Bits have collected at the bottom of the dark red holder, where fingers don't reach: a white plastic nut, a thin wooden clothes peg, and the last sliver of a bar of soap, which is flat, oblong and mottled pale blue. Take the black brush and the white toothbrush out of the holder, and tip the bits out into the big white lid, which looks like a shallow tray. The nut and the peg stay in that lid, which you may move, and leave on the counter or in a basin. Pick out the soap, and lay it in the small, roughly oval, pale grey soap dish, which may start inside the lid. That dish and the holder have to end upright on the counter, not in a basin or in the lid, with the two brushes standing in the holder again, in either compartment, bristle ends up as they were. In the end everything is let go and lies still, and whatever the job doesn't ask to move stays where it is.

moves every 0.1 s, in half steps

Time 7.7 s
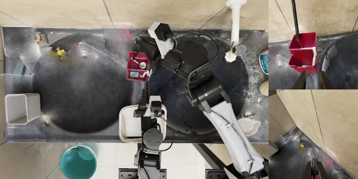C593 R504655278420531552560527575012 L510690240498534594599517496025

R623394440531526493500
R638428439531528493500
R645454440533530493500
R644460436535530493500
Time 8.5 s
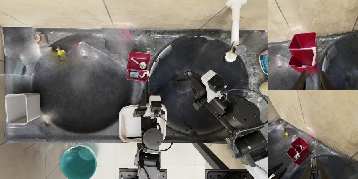C593 R544658254440535572579509561012 L510690240498534594599517496025

R566458459524512502500
R545466468518508503500
R526462480516504505500
R517460485516504505500
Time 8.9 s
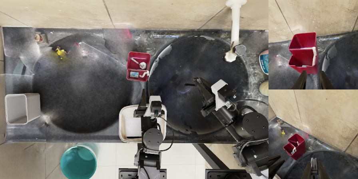C593 R549660250443534575581507558012 L510690240498534594599517496025

R513454489516502505500
R513452491516502505500
R511450491516502505500
R511452491516502505500
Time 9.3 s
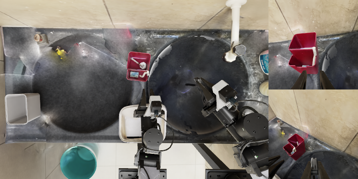C593 R550658250443533575581507558012 L510690240498534594599517496025

R509456491516502505500
R506472495510502503500
R504492500
R502504502
